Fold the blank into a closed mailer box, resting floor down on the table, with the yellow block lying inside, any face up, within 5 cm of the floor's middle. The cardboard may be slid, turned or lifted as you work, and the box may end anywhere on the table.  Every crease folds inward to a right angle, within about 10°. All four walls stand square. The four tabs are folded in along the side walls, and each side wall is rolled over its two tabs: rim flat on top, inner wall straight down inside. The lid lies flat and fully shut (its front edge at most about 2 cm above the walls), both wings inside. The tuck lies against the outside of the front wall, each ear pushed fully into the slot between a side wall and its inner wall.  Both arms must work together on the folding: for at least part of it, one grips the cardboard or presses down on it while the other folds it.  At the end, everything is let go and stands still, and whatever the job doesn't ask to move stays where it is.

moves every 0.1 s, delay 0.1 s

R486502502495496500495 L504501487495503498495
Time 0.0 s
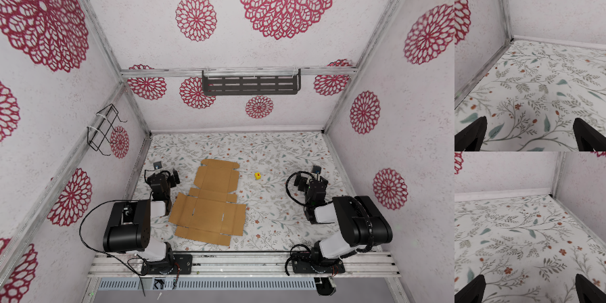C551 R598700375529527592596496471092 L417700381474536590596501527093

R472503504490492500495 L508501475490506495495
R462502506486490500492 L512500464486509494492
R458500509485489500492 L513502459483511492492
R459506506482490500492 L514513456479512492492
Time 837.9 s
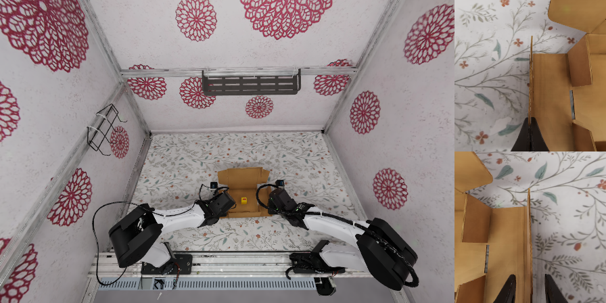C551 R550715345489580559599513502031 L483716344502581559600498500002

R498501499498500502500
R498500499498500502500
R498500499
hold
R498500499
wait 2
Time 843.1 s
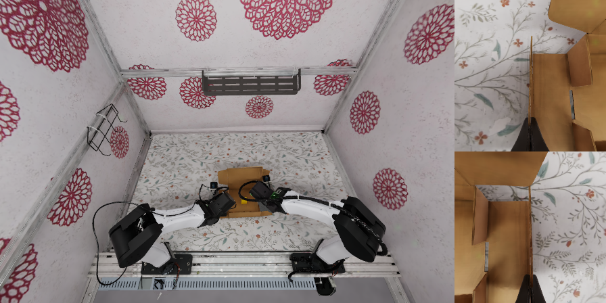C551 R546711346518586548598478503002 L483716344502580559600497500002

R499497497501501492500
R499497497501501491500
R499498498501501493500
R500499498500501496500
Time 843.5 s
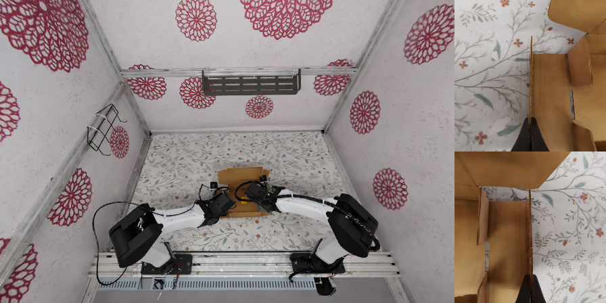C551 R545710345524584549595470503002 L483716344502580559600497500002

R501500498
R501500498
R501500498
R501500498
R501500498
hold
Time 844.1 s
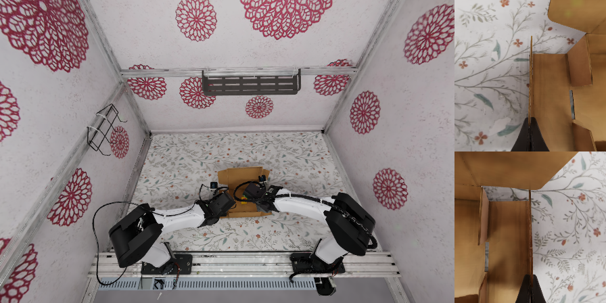C551 R545710345526583549595469503002 L483716344502580559600497500002

hold
hold
hold
R500500500501500500528 L500501499
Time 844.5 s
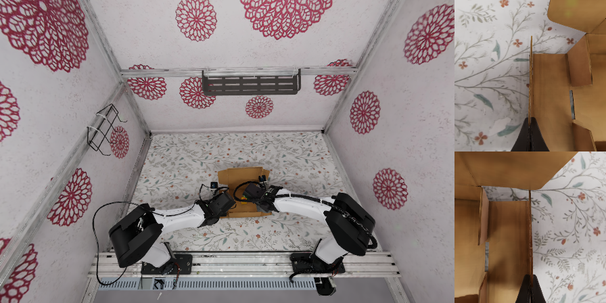C551 R545710345526584548595469503002 L483716344502580559600497500002

R500500500501500500528
R500500500501499499517
hold
R502499500500499503517
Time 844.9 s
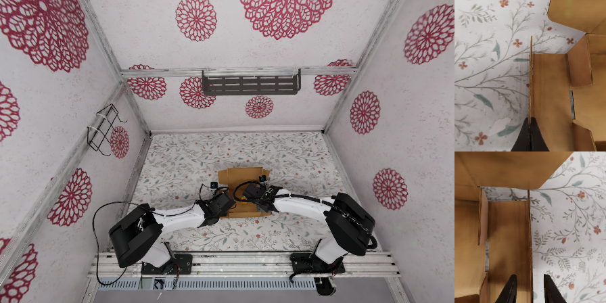C551 R545710345526584548595470501029 L484716344502580559600497500002

R503498500500499508517
R503498500500498512509
R504497499500498515500
R503498500499497516500
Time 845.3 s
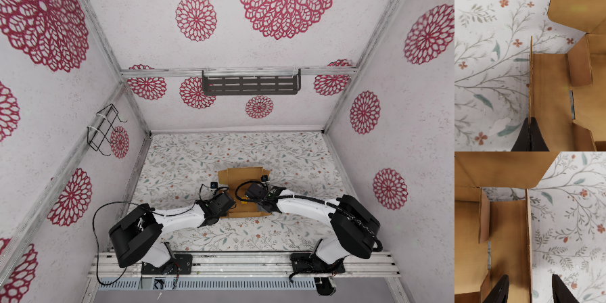C551 R545710345521585548597476500045 L484716344502580559600497500002

R500499500499496516500
R498500500499495515500
R497499500500495515500
R496498500500495514500
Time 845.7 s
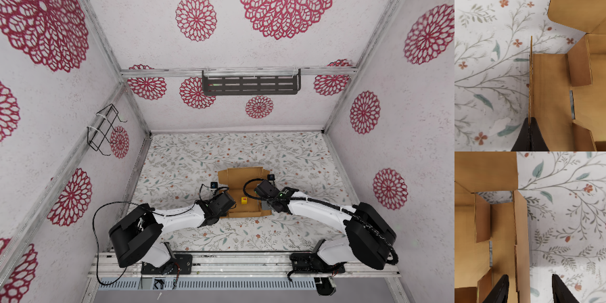C551 R547709345509588548600491498045 L484716344502580559600497500002

R496498500500495514500
R496497500500495514500
R497498500501495514500
R497497500501495514500
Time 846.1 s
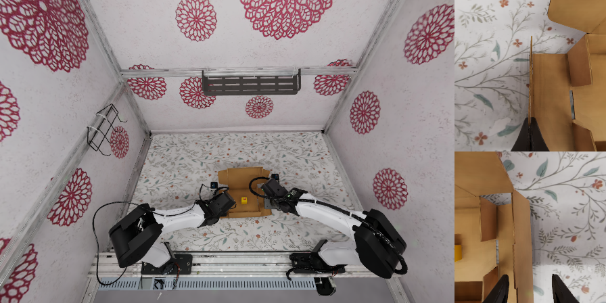C551 R547708345497588547600504498045 L484716344502580559600497500002

R496497500502495515500
R496496501502495515500
R496496501502495516500
R497495501502494516500
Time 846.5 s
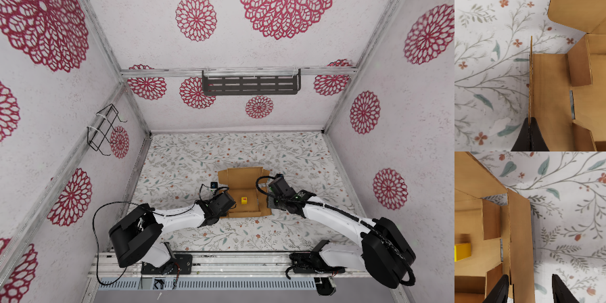C551 R548707344486588546598517497045 L484716344502580559600497500002

R496494501503494517500
R496494501503494517500
R495493501503494517500
R497494501504493516495
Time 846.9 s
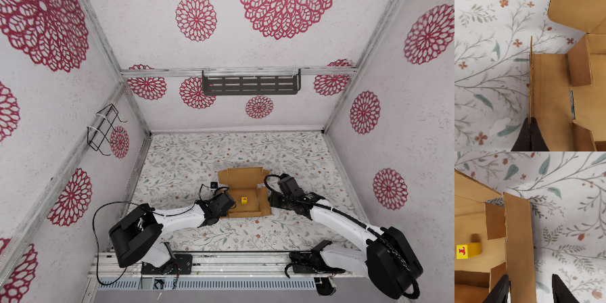C551 R550707344474585546595531495045 L484716344502580559600497500002

R498494501504493514495
R499495500505493513492
R499494501505493513492
R501495500505493513492
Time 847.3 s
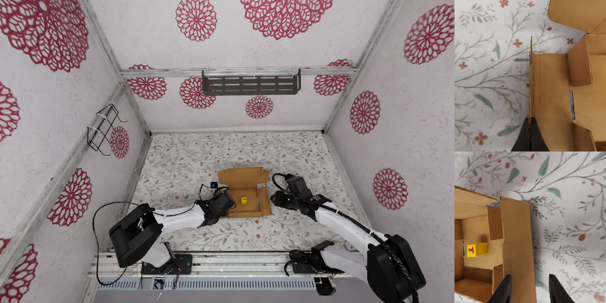C551 R551706345464582545590543494037 L484716344502580559600497500002

R501494501505493512495
R498497500506493511492
R496500500506493510492
R496503500507493510492
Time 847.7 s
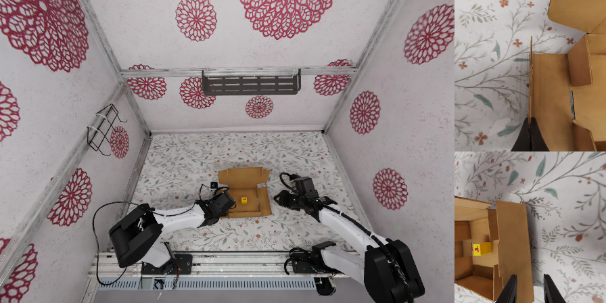C551 R554707345457578545585552492026 L484716344502580559600497500002

R497503501507493509492
R497503502507494509492
R496503502507494509492
R494505502507494507493
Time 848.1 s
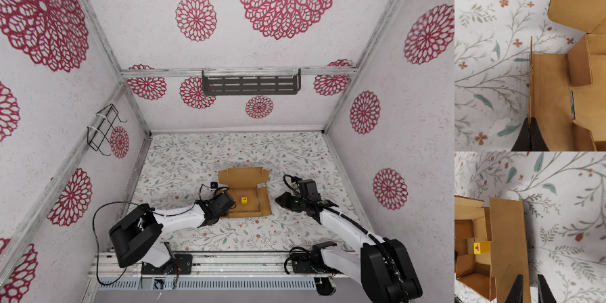C551 R554709344451575545581558492015 L484716344502580559600497500002

R493506502507494506494
R491507502508494505495
R492506502508495504495
R493502503507495504495
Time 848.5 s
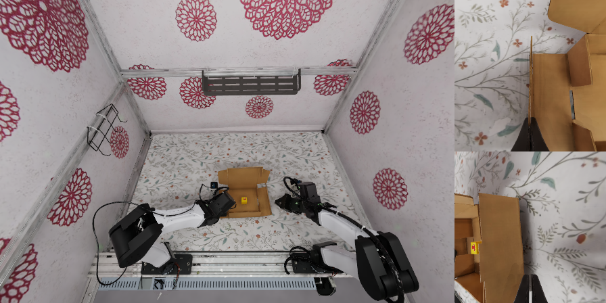C551 R554713344447573544579561493002 L484716344502580559600497500002

R493501503507496504500
R493501503507496504500
R493503501506496503500
R493504500506496503506
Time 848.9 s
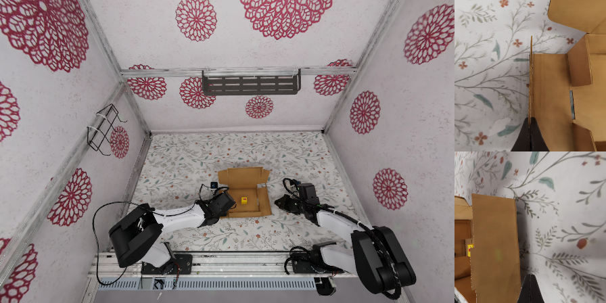C551 R553715345446571545578562494000 L484716344502580559600497500002

R492503500506495503500
R492504499506495503500
R493501500506496503500
R494498499506496503500
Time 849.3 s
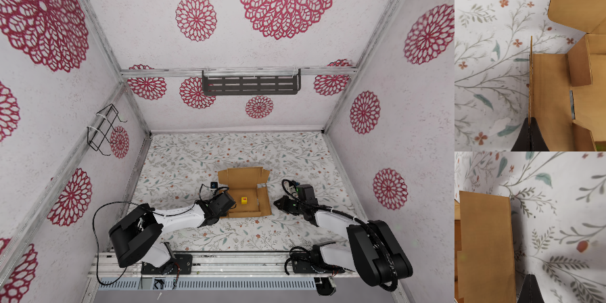C551 R553718345446571545577563494000 L484716344502580559600497500002

R495496500506496503500
R495496499506496502500
R495497498505495502500
R496498497505495502500
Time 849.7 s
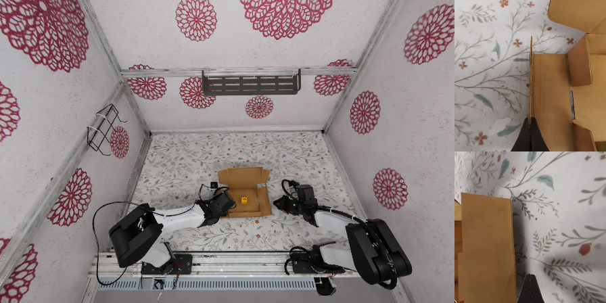C551 R552718346445570546577564494000 L484716344502580559600497500002

R496498497504495502500
R496498497504496502500
R496498497504496502500
R496498497505496502500
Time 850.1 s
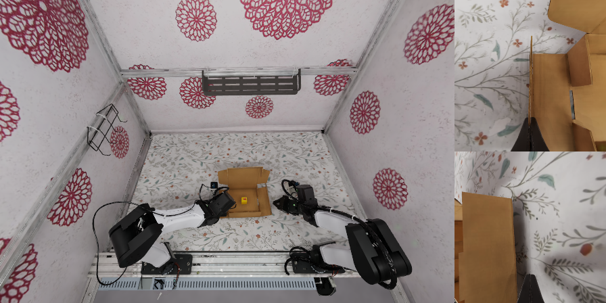C551 R552718346445570546577564494000 L484716344502580559600497500002

R496498497505496501500
R496498497505496501500
R496498498505496501500
R497498498505496501500
R497498498505496501500
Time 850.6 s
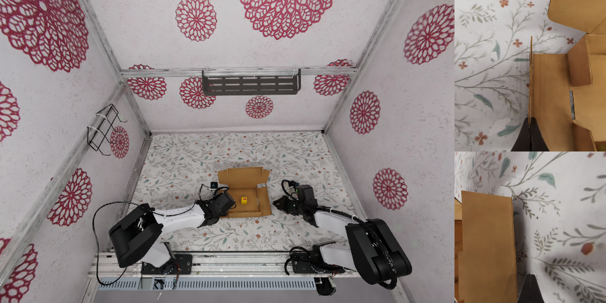C551 R552718345445570546577564495000 L484716344502580559600497500002

R497498498504496501500
R497498498504496501500
R497497498505496501500
R497497498505496501500
R497498498504496501500
R496500498504496501500
R494503498505496501500
R493505498505496501500
R492506498505496501500
R493505500505497501500
R493504501506497501500
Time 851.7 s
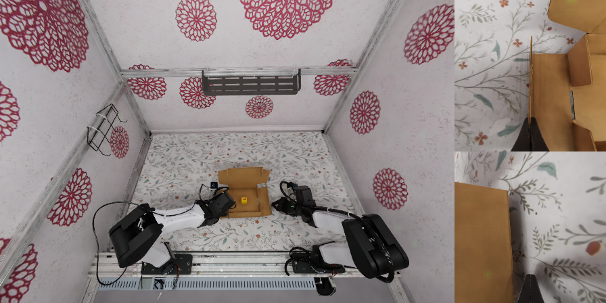C551 R550720345444570544576564495000 L484716344502580559600497500002

R493500501506498501500
R493496500506498501500
R494494499505498500500
R496492499505498500500
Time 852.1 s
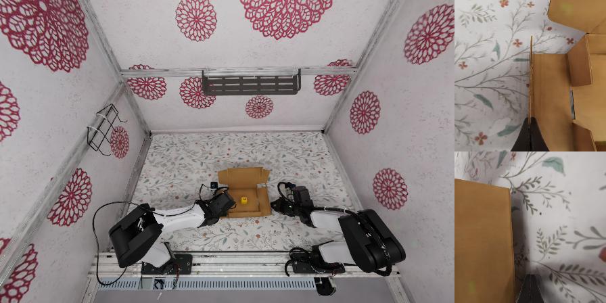C551 R549721345444570545576565495000 L483716344502580559600497500002

R496490500506498500500
R496490500505498501500
R495490500505497500500
R495490500504497500500
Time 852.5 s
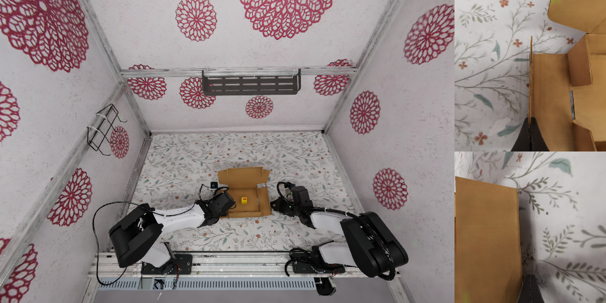C551 R548720345444569545576565495000 L483716344502580559600497500002

R494488500505497500500
R493487501505497501500
R492486502505497501500
R491487502505497502500
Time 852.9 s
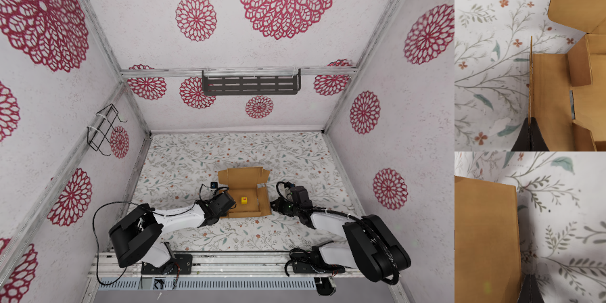C551 R547719344445570545577564495000 L483716344502580559600497500002

R490486502505496502500
R490486502505496502500
R489486502505496502500
R489486502506497501500
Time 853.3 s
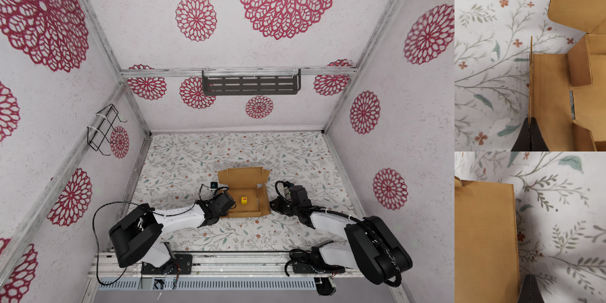C551 R546717344445570545577564495000 L483716344502580559600497500002

R490487502506497501500
R490487502506497501500
R491487503505497502500
R490487503505497502500
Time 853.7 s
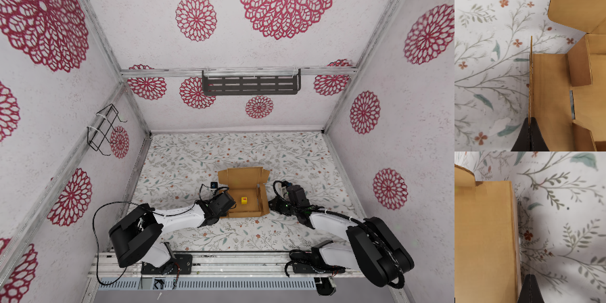C551 R544716344445570545577564495000 L483716344502580559600497500002

R490487503506497502500
R490487503506497502500
R490488503506498501500
R490488504506498502500
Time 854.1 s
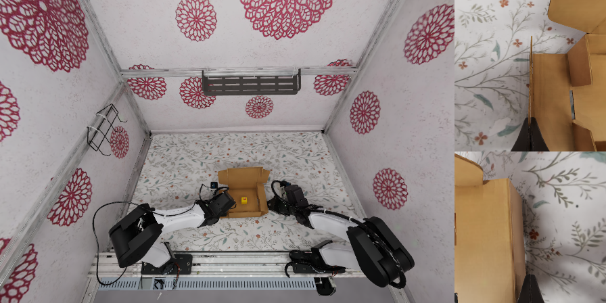C551 R542716344444570544577564495000 L483716344502580559600497500002

R490488504506498502500
R491488504506498502500
R491488504506497502500
R490488505506497502500
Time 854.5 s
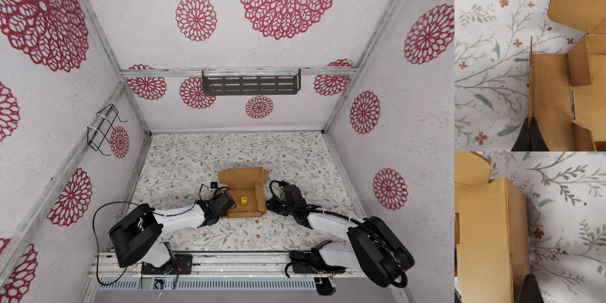C551 R540715343445571544577564495000 L483716344502580559600497500002

R490489505506497502500
R490490504506497501500
R490492504506498501500
R490492504506498501500
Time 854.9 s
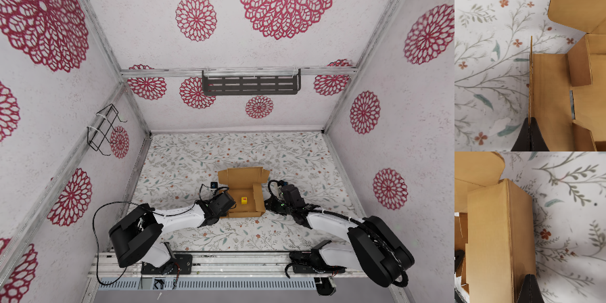C551 R538714344445570545577564495000 L483716344502580559600497500002

R492492504506497502500
R493490506506497503500
R493489506506497503500
R493489506506497503500
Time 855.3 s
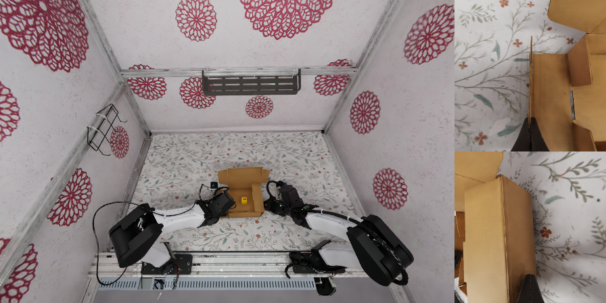C551 R538715343446571544578563494000 L483716344502580559600497500002

R494489506507497503500
R494489506507497503500
R493489506507497503500
R494489506507497503500
R494489506507497503500
R493489506507496503500
R494489506507496503500
R494489506507497503500
R493489506507496503500
R493489505507496503500
R494489506507496503500
R494489506507496503500
R493489506507496503500
R493489505507496503500
R493489505507496503500
R493489506507496503500
R494489505507496503500
R494489506507496503500
R494489505507496503500
R493489505507496503500
R493489505507496503500
R494489506507496503500
R494489505507496503500
R494489505507496503500
R493489505507496503500
R493489506507496503500
R494489505507496503500
R494489505507496503500
R494489505507496503500
R494489505507496503500
R494489506507496503500
R494489505507496502500
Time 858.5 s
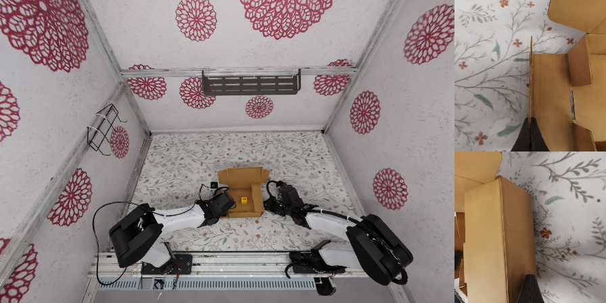C551 R537715343445571545577563494000 L483716344502580559600497500002

R494491503506497502500
R495492502504497502500
R496493503504498502500
R496493502504498502500
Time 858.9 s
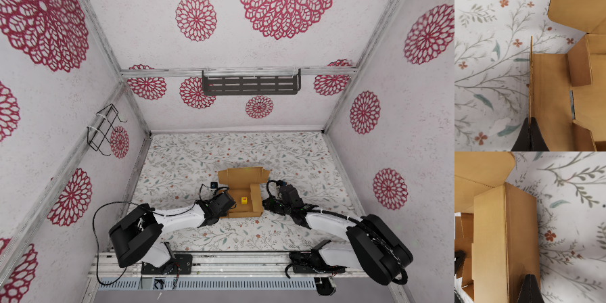C551 R537714344445570546577564496000 L483716344502580559600497500002

R496493502504498502500
R497494502504498501500
R497494502503498501500
R497494501503498501500
R501494502503498500500
R505493502503498499500
R509493501503498498500
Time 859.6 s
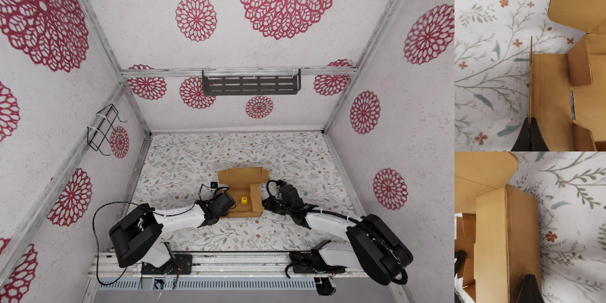C551 R537714344444569546577564497000 L483716344502580559600497500002

R512493501503498498500
R512493500502498496520
R511491498501497495520
R509489497500497495513
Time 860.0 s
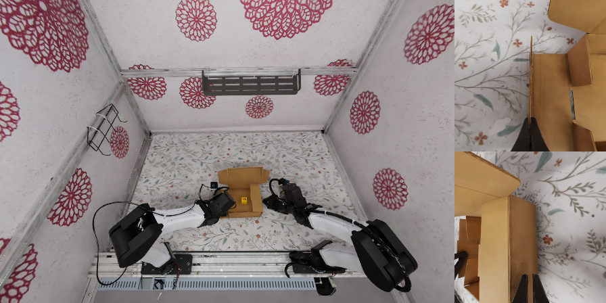C551 R540711345445569548578563499012 L483716344502580559600497500002

R510488497500498494500
R511490496499498494500
R512492495498498493500
R509495497499499492532
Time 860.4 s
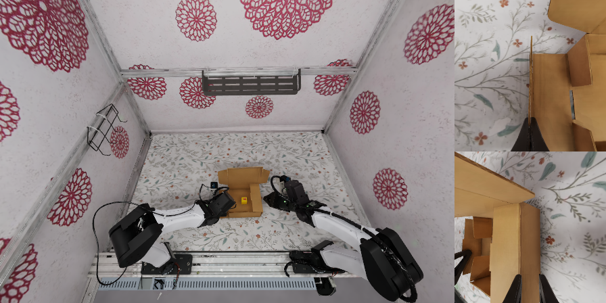C551 R541706346447570548580560501019 L483716344502580559600497500002

R505497498500500490532
R502499499501500489517
R501498500502501488500
R501498502502501488500
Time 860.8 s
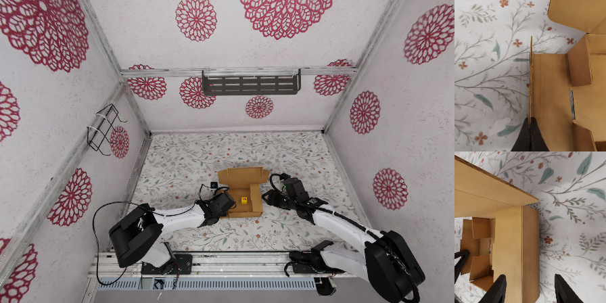C551 R541704346451573548583555501050 L483716344502580559600497500002

R502499503501502488500
R501503502501502489500
R499507500500502490500
R497509498500502490500
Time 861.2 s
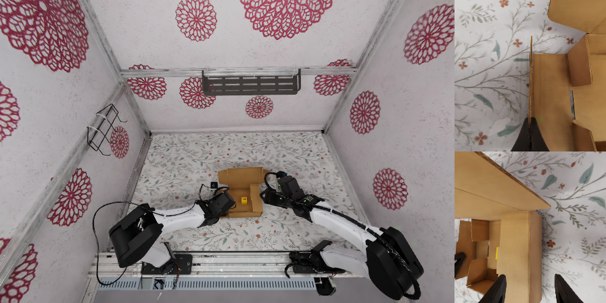C551 R539702347457576550588548503050 L483716344502580559600497500002

R496508499500502491500
R496506501500503492500
R497504502500503493500
R499504501500503494500
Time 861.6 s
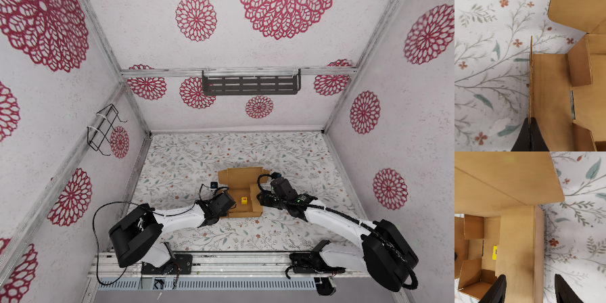C551 R536704346462579549591542504050 L483716344502580559600497500002

R499504500500503494500
R499505500500503494500
R499505500500502494500
R502504501500502496500
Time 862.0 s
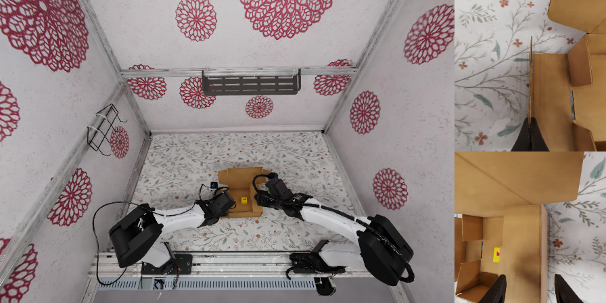C551 R534705346465580549592538503050 L483716344502580559600497500002

R504503500500502496500
R504502500500502497500
R504502500500502497500
R504502500500502497500
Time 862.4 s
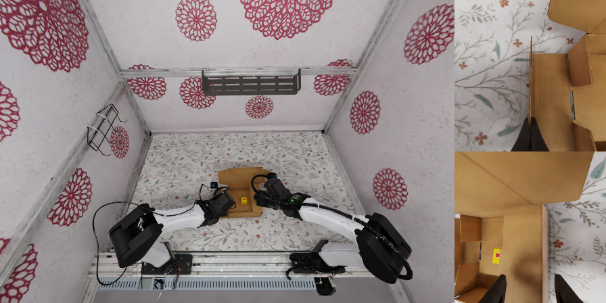C551 R534705347467580550593537503050 L483716344502580559600497500002

R504503500
R504502500
R504502500
R503502499
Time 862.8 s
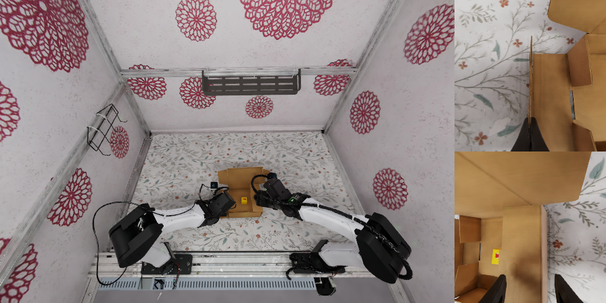C551 R534705347467580550593537502050 L483716344502580559600497500002

R503502499
R503502499
R504502500
R504502500
R503502500
R503502500
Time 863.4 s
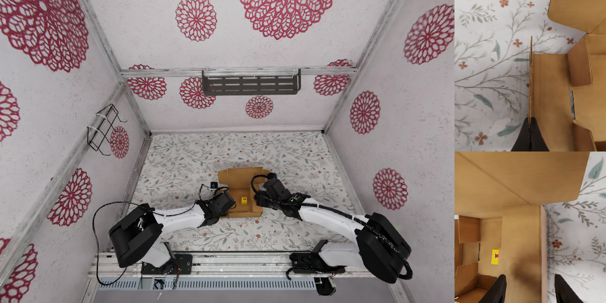C551 R534705347468580550593536502050 L483716344502580559600497500002

R503502500
R503502499
R503501500
R503502500
R503501500
R503502500
R503501500
R502501500
R502508500
R501514500
R500515499500500497500
R500514499500500495500
R501512498501501494500
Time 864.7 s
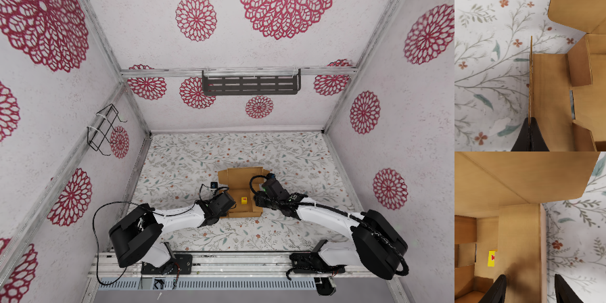C551 R533708347469581550594535502050 L483716344502580559600497500002

R502512499501501493500
R502509501501501493500
R503508502501501492500
R503506503502501492500
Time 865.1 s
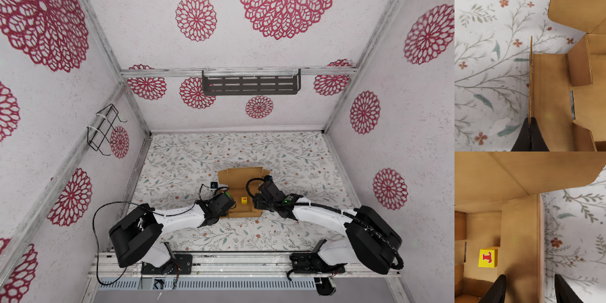C551 R533711346474583549596529502050 L483716344502580559600497500002

R504506502502501492500
R506508500501501492500
R507509500501501491500
R507508500500501491500
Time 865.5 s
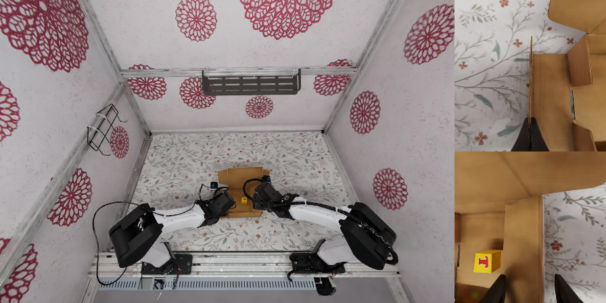C551 R532713347478584550597524503050 L483716344502580559600498500002

R508508500500501490500
R509508500500501490500
R510508499501501490500
R511508499501501490500
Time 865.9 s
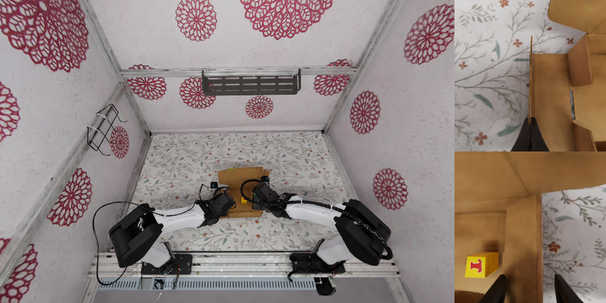C551 R532714347483585550598518502050 L483716344502580559600498500002

R512508499500501490500
R511506499500500492500
R509505499500500493500
R508504499500500494500
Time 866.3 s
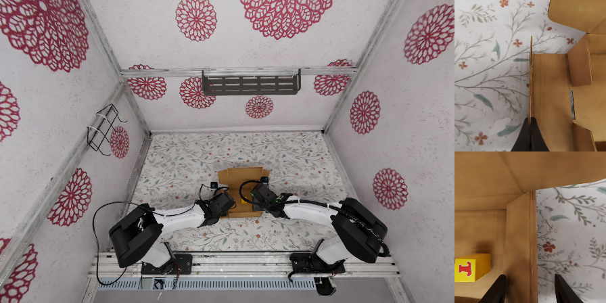C551 R534716347488585551599513501050 L483716344502580559600497500002

R507504499500500495500
R507503499500500495500
R507503498500500496500
R507503498500500496500
R507503498500500496500
R506503498500500496500
R506503498500500496500
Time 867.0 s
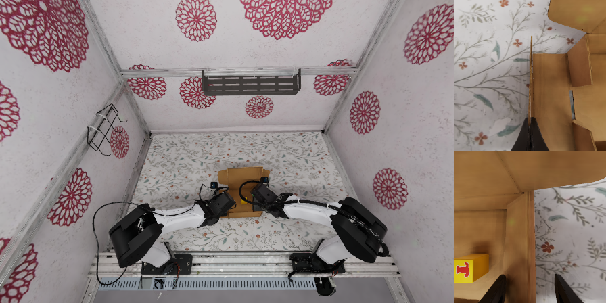C551 R534716347489585551599512501050 L483716344502580559600497500002

R506503498500500496500
R506503498500499496500
R505503498500499496500
R505503498499500497500
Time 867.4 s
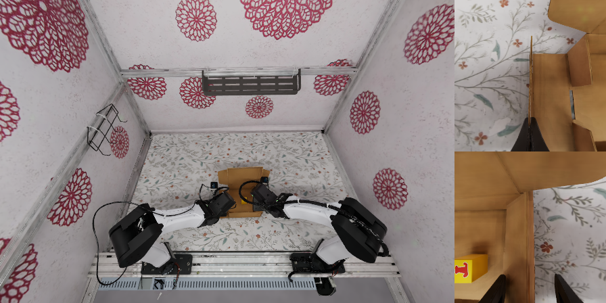C551 R534716347490585551599511501050 L483716344502580559600498500002

R505503498499500497500
R505503498499500497500
R505503499
R505503499
R505503499
R505503499
R505502499
R504502499
R503502499
R502502499
R502501500
